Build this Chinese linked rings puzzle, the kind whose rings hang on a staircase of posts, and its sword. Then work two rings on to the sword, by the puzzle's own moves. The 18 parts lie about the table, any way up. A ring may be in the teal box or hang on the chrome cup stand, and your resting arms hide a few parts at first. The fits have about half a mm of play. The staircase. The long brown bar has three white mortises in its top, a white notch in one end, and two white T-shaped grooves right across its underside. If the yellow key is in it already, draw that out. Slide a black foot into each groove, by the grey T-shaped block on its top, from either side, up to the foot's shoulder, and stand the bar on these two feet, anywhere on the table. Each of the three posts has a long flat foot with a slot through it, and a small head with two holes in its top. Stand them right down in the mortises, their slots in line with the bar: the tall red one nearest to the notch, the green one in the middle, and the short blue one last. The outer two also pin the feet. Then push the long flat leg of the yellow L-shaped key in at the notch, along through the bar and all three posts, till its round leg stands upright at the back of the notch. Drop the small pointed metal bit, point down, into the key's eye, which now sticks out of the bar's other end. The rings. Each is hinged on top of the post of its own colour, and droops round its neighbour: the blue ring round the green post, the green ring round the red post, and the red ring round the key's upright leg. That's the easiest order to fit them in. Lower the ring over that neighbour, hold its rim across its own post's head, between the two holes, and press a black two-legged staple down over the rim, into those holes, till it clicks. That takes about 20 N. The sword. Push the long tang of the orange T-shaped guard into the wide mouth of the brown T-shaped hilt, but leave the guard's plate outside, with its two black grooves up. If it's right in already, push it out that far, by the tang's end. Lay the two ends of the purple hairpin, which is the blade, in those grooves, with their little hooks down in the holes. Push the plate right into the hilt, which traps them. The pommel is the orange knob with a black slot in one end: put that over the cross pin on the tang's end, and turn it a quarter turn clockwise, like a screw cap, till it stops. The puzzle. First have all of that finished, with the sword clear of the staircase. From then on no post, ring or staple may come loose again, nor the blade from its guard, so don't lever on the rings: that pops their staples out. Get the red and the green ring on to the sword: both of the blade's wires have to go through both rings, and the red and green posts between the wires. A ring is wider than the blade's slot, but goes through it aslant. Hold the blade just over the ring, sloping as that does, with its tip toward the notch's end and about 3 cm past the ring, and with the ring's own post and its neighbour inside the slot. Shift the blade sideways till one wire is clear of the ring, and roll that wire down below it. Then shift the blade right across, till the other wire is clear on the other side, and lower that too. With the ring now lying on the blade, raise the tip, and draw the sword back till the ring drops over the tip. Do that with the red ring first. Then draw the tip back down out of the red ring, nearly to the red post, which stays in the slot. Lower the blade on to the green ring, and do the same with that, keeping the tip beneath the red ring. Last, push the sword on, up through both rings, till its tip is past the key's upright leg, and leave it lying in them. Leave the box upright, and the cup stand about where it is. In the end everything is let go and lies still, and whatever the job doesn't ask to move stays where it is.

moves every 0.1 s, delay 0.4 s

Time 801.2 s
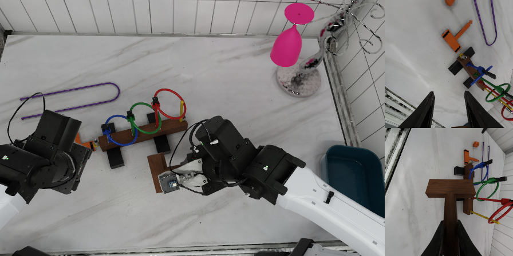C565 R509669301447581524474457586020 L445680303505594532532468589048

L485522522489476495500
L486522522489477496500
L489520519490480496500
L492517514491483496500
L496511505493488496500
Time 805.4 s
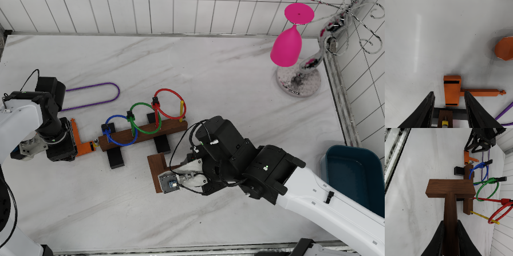C565 R509669301447581524474457587020 L430709321504600498465503594048

L500497507504500500500
L500497505503500500500
L500496505
L500496505
L500496505
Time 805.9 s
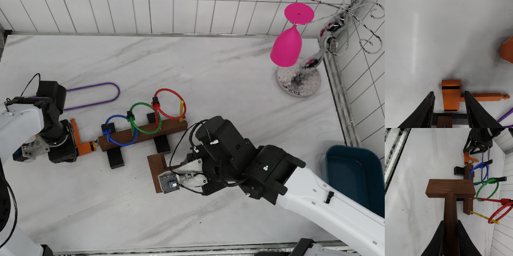C565 R509669301447581524474457587020 L430711321504600501465500594048

L500497504
L500497503
L500497503
L500497502
L500497502
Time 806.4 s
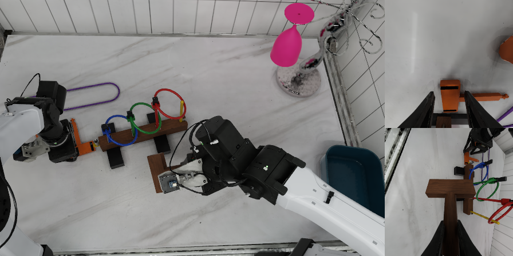C565 R509669301447581524474457587020 L430711322504600502465499594048

L500497502
L500497502
L500498501
hold
hold
hold
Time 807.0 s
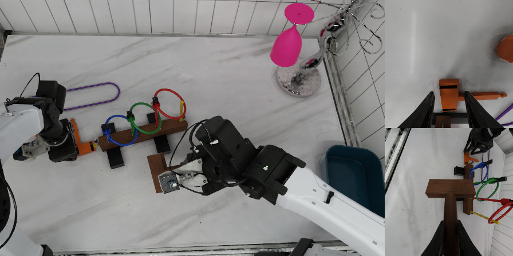C565 R509669301447581524474457587020 L430711322504600503465498594048

L500502501
L500504501499500500500
L500507501498500500500
L500509500497500500500
L500512499496500501500
L500515498494500501500
L500515498494500501500
L500512497495500501500
L500510496496500501500
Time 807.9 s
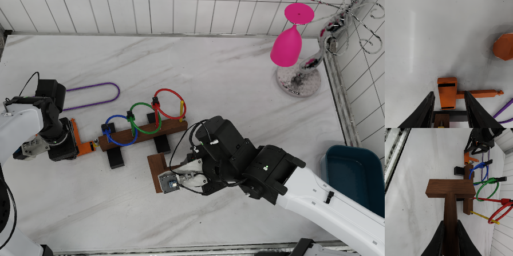C565 R509669301447581524474457587020 L430711323504600504465497594048

L500509496496500500500
L500509496496500500500
L500509496496500501500
L500508496497500501500
L500505497
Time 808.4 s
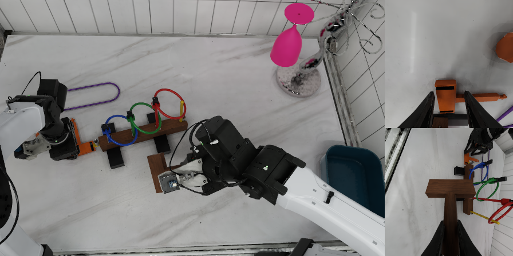C565 R509669301447581524474457587020 L430712323504600502465499594048

L499502498
L499501498
L499501498
L500501498
L500501498
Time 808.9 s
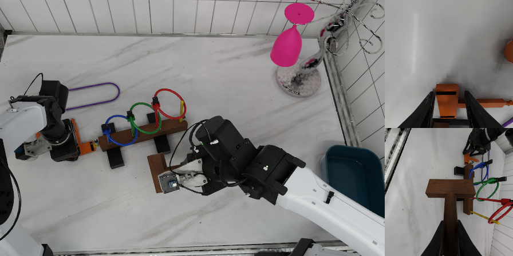C565 R509669301447581524474457587020 L430714323504600500465501594048

L500501498
L500501498
L500501498
L500501498
L500501498
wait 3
L500500500500500499470
L500500500500500499470
L500500500500500499484
L501500500500501500489
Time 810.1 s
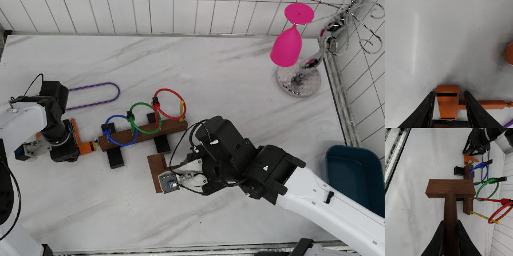C565 R509669301447581524474457587020 L430714322503600500465501594048

L501500500500501499489
L501500500500501499489
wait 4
L501485500
L501470500
L500469501
L498464502503502501490
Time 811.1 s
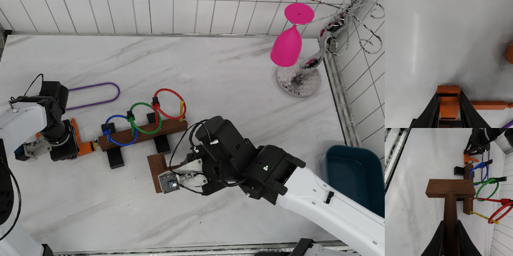C565 R509669301447581524474457587020 L430714322503600499465502594030

L495462499504505502490
L492466496504509504490
L489470497505511505490
L486475497505512506490
L484477496505513506490
